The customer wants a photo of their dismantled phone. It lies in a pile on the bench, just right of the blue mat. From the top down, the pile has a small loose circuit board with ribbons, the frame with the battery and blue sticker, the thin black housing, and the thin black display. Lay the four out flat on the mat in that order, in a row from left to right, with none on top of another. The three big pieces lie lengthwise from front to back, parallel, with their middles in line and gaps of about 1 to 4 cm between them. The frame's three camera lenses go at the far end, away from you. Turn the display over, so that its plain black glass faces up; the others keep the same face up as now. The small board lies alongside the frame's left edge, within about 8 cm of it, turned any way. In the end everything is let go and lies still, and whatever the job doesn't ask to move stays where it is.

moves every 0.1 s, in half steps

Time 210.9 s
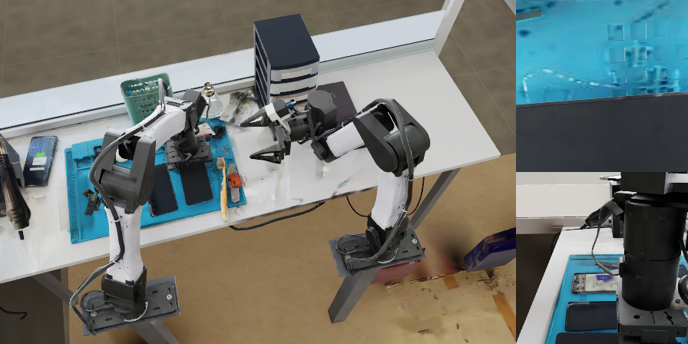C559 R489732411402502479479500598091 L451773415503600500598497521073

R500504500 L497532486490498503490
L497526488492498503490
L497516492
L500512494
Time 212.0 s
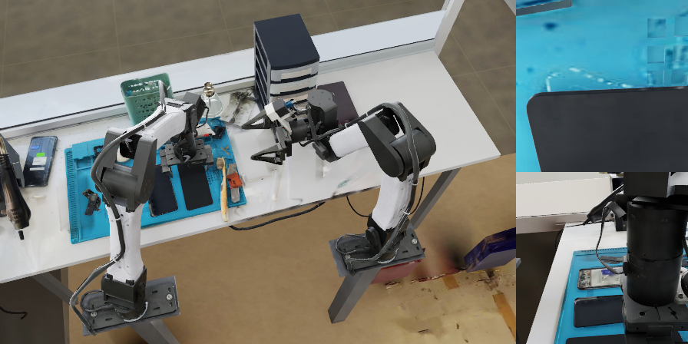C559 R489732410402504480480506598091 L448775413499600497598502522090

R549482507517512491500 L515456511513502491500
R558482520523514488500 L515444511517502489500
R558474528529514490500 L513430509519500489500
R554468530536514492500 L515402511517500491500
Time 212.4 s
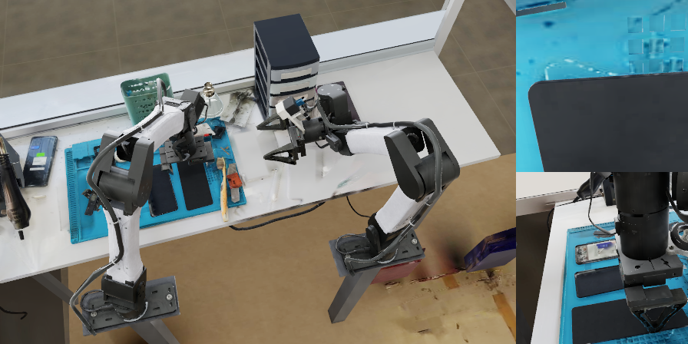C559 R499732410402516487489512599091 L449770414501600501598498522091

R552464531538512491500 L519382513514500495500
R548472525534510492500 L538366505524500498500
R544474525534508494500 L558354502538500499500
R534476524530506496500 L559376484540500503500
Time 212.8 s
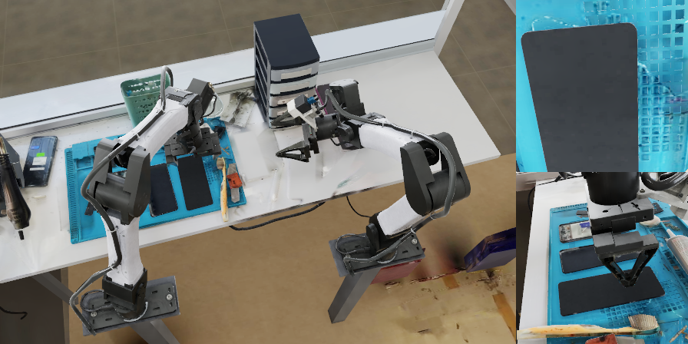C559 R507731411403524494495506600091 L456755411501600508598497519091

R526476522526504496500 L551404481541496507500
R515500517516502497500 L531432484533492508500
R511520513506500498500 L515450487526492506500
R509520511 L500478498517492507500
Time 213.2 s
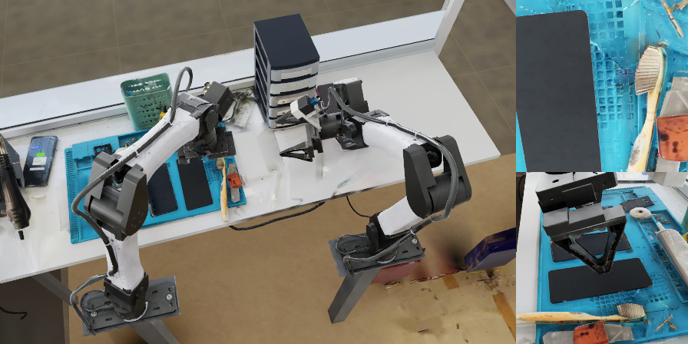C559 R508731412404527496497501600091 L464747408498598521598498519091

R507516510 L494498502507494508500
R507510508 L492498505504496506500
R506508506 L494496504
R506508506 L496496502
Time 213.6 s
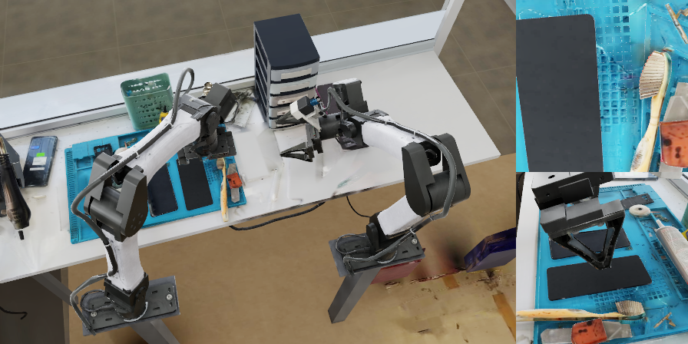C559 R509732412404528496496501600091 L463747408496597523598500521091

R506508506 L496498502
R506508506 L496498502
R506508506 L496498502
R506508504 L498496502
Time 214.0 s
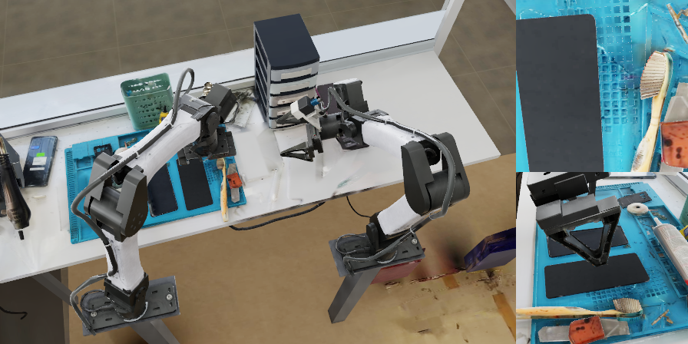C559 R509733413404528497497501600091 L463747408495597523598500521091

R504504502 L498496502
L498496502
L498496502
L498496502
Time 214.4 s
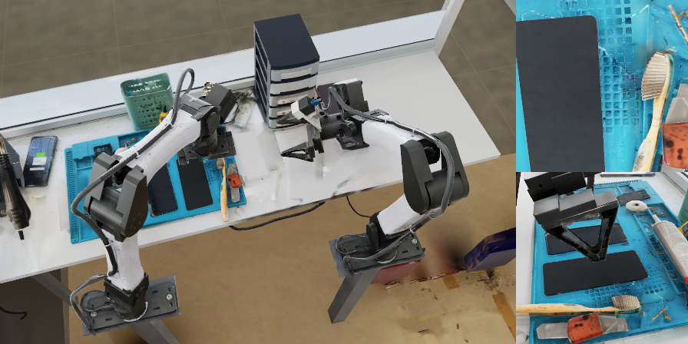C559 R509733413404528497497501600091 L463747408495597523598500521091

hold
hold
hold
hold
